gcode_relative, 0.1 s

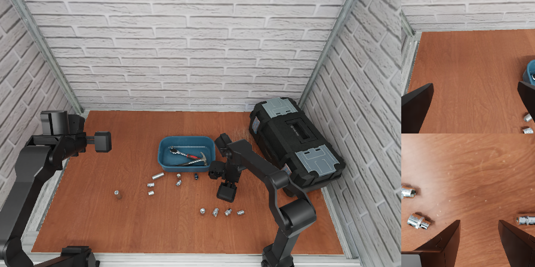R 287 -180 62, 0 0 -100, 94 -34 0, 38. L 351 303 281, 77 -1 -64, -1 -100 0, 86. Camera -115 -58 883, 63 -1 -78, 0 -100 1

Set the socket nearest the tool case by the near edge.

T1 G91 G1 X16.7 Y-10.0 Z0.3 A0.1 B0.0 C1.0 S38.3
